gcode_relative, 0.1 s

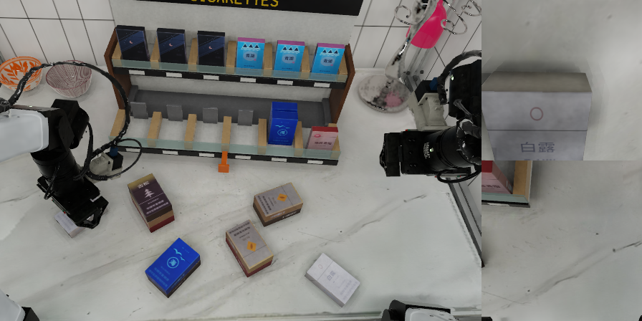R 264 -330 221, 50 -1 -87, -1 -100 0, 84. L 276 271 43, -5 0 -100, -69 -72 3, 83. Camera -120 3 742, 59 -7 -80, -5 -100 5

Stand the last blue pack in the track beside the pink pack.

T1 G91 G1 X0.0 Y0.0 Z0.0 A0.0 B0.0 C0.0 S84.2
T2 G91 G1 X-7.8 Y-18.4 Z15.1 A1.2 B0.6 C1.2 S83.7
